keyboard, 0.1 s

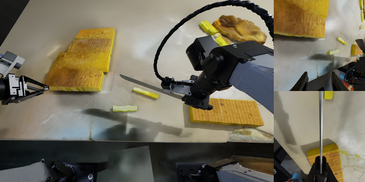R 185 442 182, 1 100 6, 33 -6 94, 16. L -318 381 196, 56 74 38, 79 -61 1, 42. Camera 557, -1 89 45, 100 1 0

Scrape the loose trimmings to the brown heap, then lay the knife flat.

R> a14 s7 x16
